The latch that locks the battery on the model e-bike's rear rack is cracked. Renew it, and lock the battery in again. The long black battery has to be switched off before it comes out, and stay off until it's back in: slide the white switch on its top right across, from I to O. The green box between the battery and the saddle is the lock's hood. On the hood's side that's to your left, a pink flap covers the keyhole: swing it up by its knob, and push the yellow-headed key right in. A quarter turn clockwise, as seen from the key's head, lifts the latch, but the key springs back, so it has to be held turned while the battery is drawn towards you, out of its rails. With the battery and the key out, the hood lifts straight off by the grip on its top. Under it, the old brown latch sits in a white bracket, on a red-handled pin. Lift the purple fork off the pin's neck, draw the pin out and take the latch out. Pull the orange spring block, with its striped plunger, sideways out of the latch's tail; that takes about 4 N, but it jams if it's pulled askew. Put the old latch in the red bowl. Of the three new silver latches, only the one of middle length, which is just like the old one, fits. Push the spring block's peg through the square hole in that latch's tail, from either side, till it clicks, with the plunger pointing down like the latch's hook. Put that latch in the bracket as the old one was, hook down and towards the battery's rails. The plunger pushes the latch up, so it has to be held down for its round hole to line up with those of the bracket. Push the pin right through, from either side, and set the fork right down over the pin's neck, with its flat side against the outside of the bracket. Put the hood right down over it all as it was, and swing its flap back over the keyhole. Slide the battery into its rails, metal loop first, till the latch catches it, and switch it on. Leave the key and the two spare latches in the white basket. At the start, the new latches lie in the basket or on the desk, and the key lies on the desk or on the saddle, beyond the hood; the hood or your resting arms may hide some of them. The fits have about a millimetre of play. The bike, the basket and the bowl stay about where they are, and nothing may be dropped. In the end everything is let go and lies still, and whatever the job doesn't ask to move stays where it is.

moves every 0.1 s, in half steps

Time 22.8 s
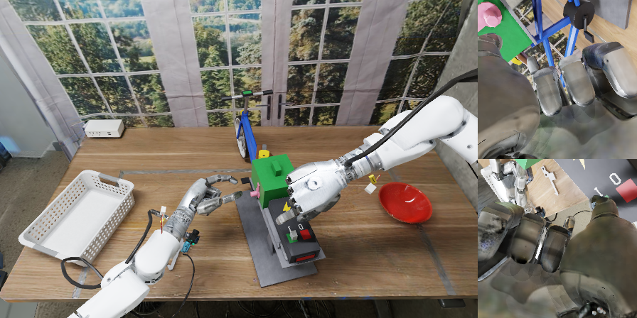C545 R531644346474594521595522520030e621590296 L500659380596517522474525593041e408642255

R510568463500502498500e528506463 L575504476520500499500
R525544483e523488475 L556504499512500497500
R546520498 L531508523
R553502513 L502500548
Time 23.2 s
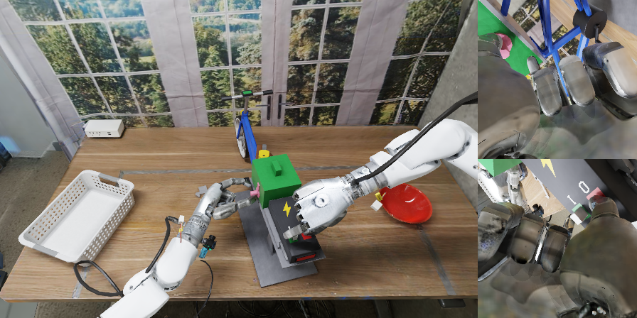C545 R536651343474594521595522520030e625590292 L509662380596515523474519595041e414646257

R553500513 L493488556
R532500508 L489472553
R514500505e504478498 L490460545
R498474500e504466502 L479470521
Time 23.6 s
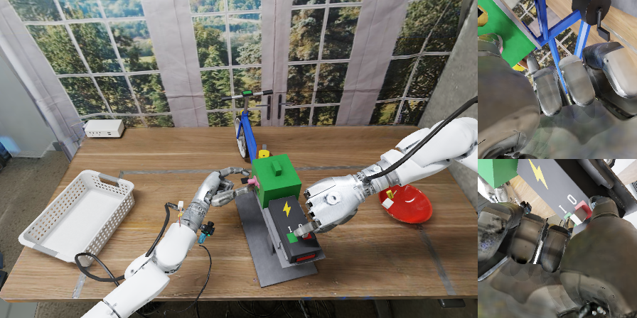C545 R541650344474594520596522520030e626588290 L507658388596515523474519595041e415646262

R496450500 L466482502
R483448527512512505512 L460498492
R470462551523524513512 L459504488
R462466586531532513507 L476502493
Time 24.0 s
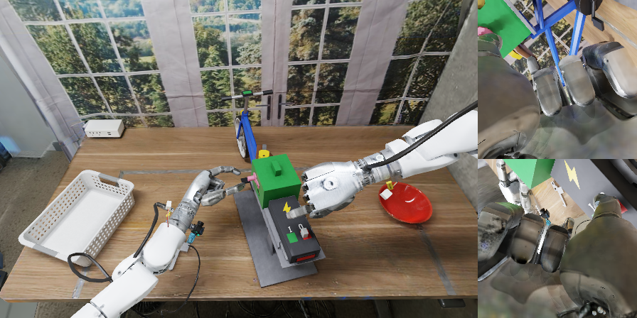C545 R536641352472590533596525511040e628584288 L500658387596515523474519595041e412644260

R455468608535534510500 L490500496
R454458622530520499500 L500496500
R458456622521508487500 L500494500
R456456634511496475500 L500494500
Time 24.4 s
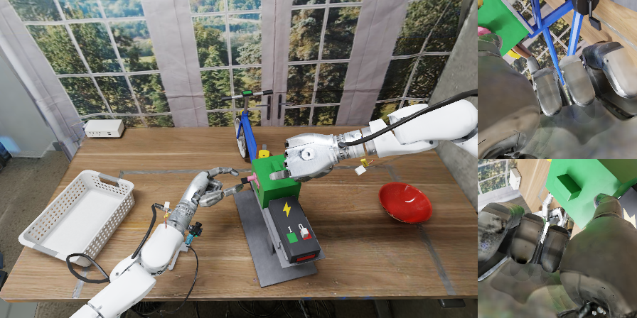C545 R529635377481584552598520503040e621583296 L500658387596515523474519595041e411644260

R457464640502490468500 L500494500
R450496633497496470500
R444522623495506476500
R456544584493510484500
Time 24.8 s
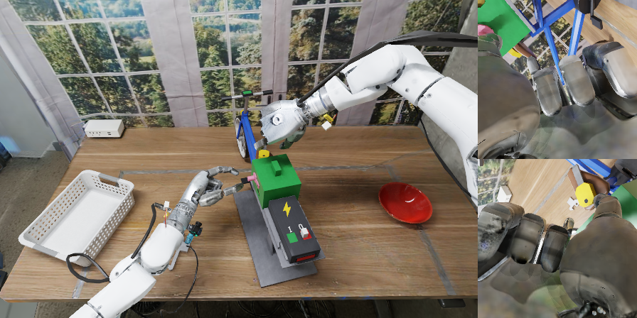C545 R522636402497586550600502503040e593574317 L500657387596515523474519595041e411643260

R467544554494512492500
R483526525496508498500
R492510508
hold
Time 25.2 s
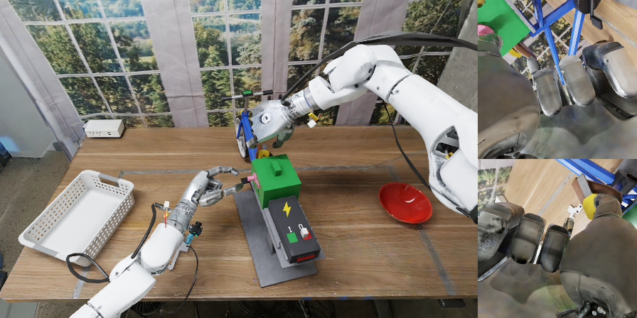C545 R519640407501587549600500498040e582574320 L500657387596515523474519595041e411643260

hold
hold
hold
R498514504
R496528508
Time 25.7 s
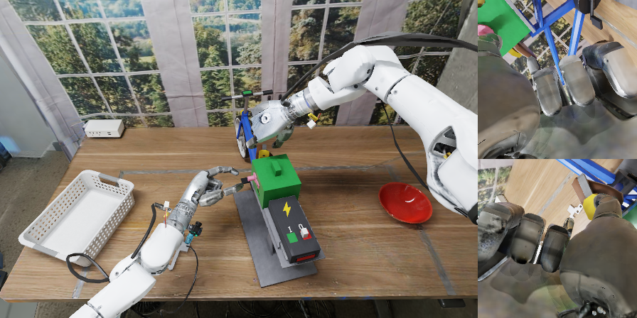C545 R518641408501587549600500498040e581574320 L500657387596515523474519595041e411643260

R496538506
R496540502
R498536500
R500534500
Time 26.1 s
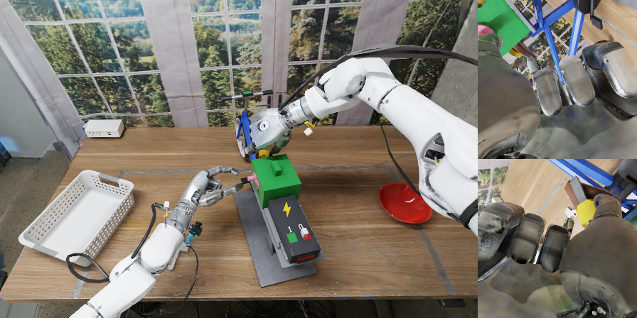C545 R518648408501587548600500498040e580577321 L500657387596515523474519595041e411643260

R500522498
R500512498
R500506500500502500460
R500504500500502500460
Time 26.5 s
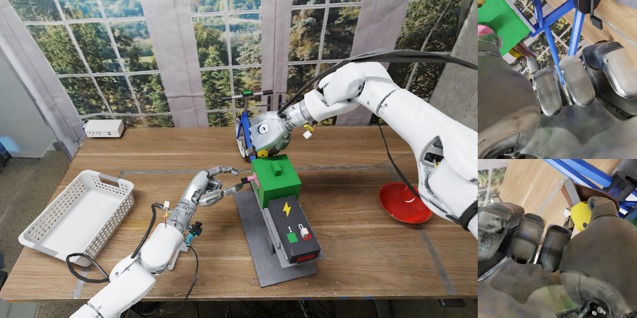C545 R518650408501587549600500498027e580578321 L500657387596515523474519595041e411643260

R500504498500500502477
R500504498500500500477
R500504498500500500477
hold
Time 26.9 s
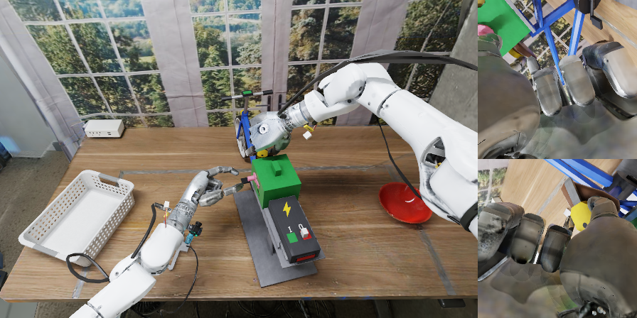C545 R518650408501587549600500498027e581578320 L500657387596515523474519595041e411643260

hold
R500478498
R500452500
R500418500500506500490
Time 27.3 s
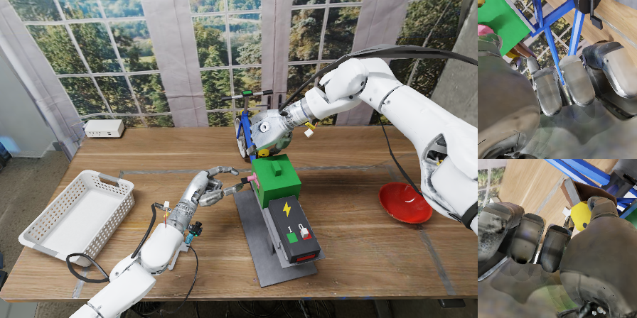C545 R518646407502588547600499497027e582577320 L500657387596515523474519595041e411643260

R494394500502512502490
R493422486504528502490
R493456476504542502490e601524471
R496484460500556502490e612546461
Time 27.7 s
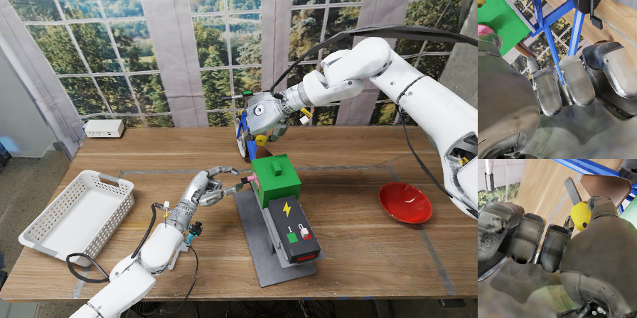C545 R516634406510587548598500479027e590577318 L500657387596515523474519595041e411643260

R504492450498566500490e602550457
R505500440496568500490e582552460
R499500436496566500490e553548469
R491498442498556502490
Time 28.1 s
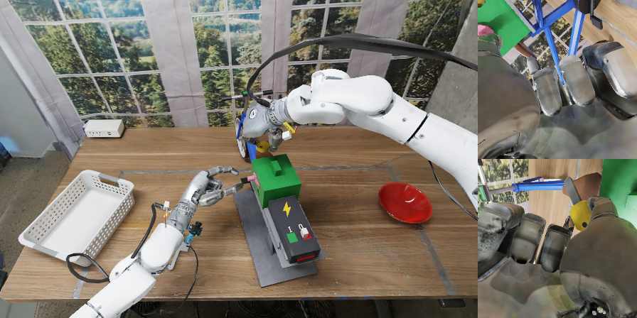C545 R517633397531587537578499437027e603585312 L500657387596515523474519595041e411643260

R486492453500554504490
R486496459500550502490
R482502463500544502490
R483526475500524502490
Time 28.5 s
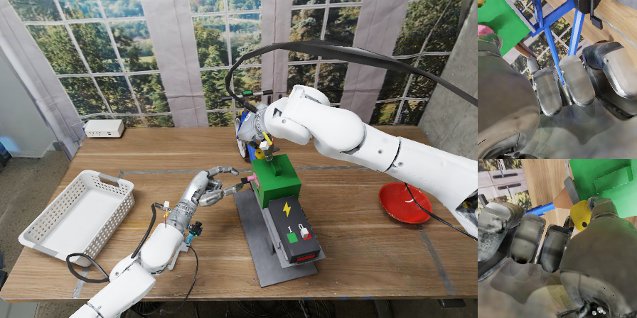C545 R516634391541587526553500415027e600590313 L500657387596515523474519595041e411643260

R487548487500508502490e496508500
R498536494e504498498
R504510500
R500490504
